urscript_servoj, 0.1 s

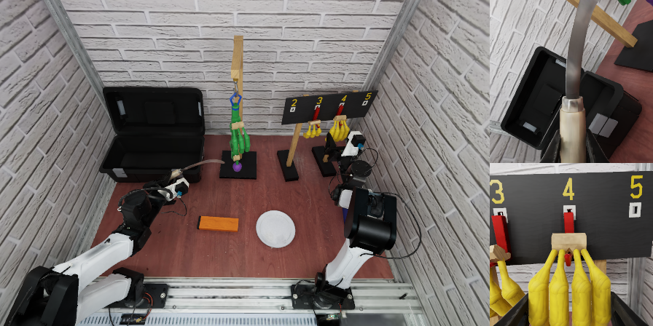R joints -18 103 47 73 -23 10, 485 -394 281, 96 9 27, 11 -99 -4, 74. L joints -15 61 18 37 0 60, 344 214 208, 96 -26 -11, -22 -48 -85, 22. Camera -140 -39 904, 62 -1 -79, 0 -100 1
servoj([-0.3074, 1.7906, 0.8237, 1.2692, -0.3971, 0.1679]) # right
rq_move(55) # right
servoj([-0.2567, 1.0573, 0.3192, 0.6448, 0.0004, 1.0391]) # left
rq_move(195) # left

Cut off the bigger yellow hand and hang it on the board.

servoj([-0.3067, 1.8288, 0.8228, 1.3212, -0.3971, 0.1530]) # right
rq_move(66) # right
rq_move(255) # left
